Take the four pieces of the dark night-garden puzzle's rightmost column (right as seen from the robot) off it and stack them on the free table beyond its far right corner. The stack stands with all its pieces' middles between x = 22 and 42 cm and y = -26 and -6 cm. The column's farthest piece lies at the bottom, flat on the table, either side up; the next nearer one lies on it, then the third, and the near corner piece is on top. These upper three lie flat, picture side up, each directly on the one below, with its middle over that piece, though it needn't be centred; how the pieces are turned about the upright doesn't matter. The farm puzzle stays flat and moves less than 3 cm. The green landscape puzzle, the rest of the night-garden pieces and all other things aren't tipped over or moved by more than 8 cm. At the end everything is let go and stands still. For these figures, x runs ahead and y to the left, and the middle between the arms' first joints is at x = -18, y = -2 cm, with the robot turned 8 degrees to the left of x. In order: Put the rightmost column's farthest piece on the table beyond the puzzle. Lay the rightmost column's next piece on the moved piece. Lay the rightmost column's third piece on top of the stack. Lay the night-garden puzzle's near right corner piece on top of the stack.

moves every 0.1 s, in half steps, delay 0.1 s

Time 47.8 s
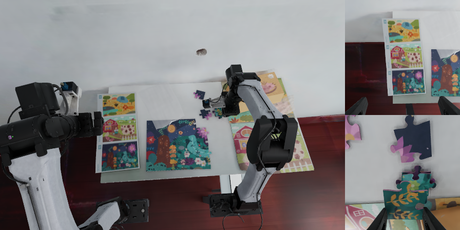C567 R561694334503600501500499600047 L430636298494588546600504505095

R508498499
R508498501
R508498501
R508498501
R510498501
R508498501
R508498501
R508498499
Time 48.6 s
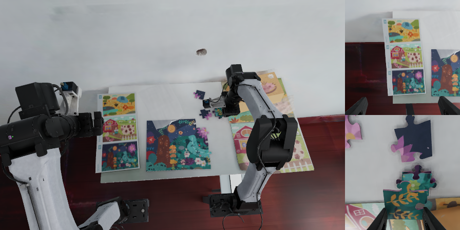C567 R561694334503600500500500600047 L430636298494588546600504505095

R508498501
R508498501
R509508507
R507516514
R507526519
R508530525500496500490
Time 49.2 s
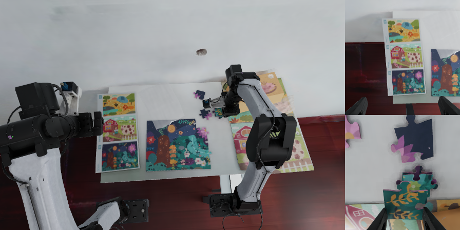C567 R561695334503600499499501600047 L430636298494588546600504505095

R508528529
R507526534
R506522532
R504520530
